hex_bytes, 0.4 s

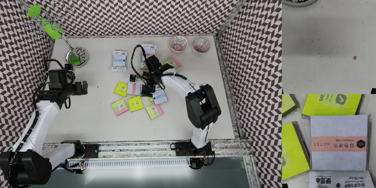R 7 834 335, -47 88 0, 9 5 99, 94. L -337 754 317, -1 83 56, 100 0 2, 94. Camera 891, 0 94 34, 100 0 0

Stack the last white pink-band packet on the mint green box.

81E7F28068068057F5000800800800800800800000
